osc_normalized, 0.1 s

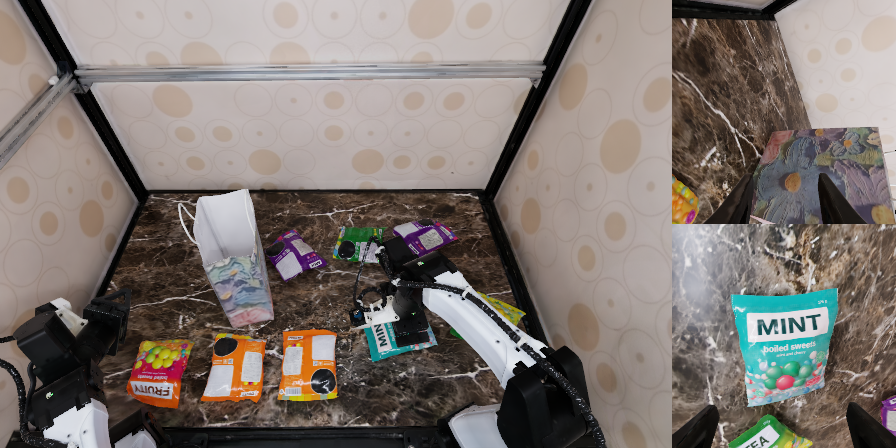R 232 -204 122, 14 2 -99, 97 18 14, 93. L 237 370 204, 91 2 -41, 39 -34 85, 45. Camera -129 -57 884, 64 -1 -77, -1 -100 0

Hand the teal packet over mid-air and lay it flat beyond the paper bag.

[0.003, -0.014, -0.001, 0.002, -0.002, 0.020, -1.00, 0.000, 0.000, 0.000, 0.000, 0.000, 0.000, 0.05]
